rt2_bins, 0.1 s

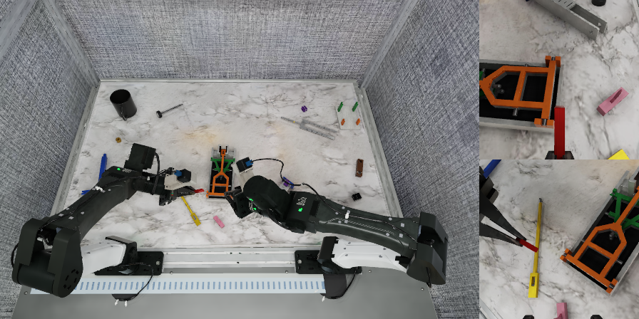R 163 -11 172, 48 62 -62, 54 -77 -34, 35. L 194 117 108, 5 -81 -58, -100 -4 -2, 5. Camera -144 -15 923, 48 -2 -87, -1 -100 2

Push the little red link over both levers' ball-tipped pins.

0 135 125 133 140 138 113 156 133 121 131 117 128 134 255
